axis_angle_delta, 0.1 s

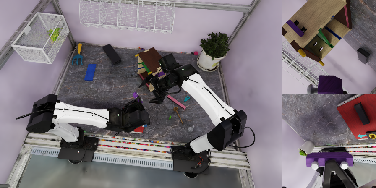R 220 -35 239, -6 66 -75, -58 -63 -51, 83. L 206 8 193, 92 -14 -37, -16 71 -68, 18. Camera -160 -30 888, 50 3 -87, 10 -100 2

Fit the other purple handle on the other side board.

right rotation: -0.06 0.62 -0.78 0.1; gripper: 8.4
left position: 0.0 0.0 0.3; rotation: -0.84 -0.33 0.43 0.5; gripper: 0.0
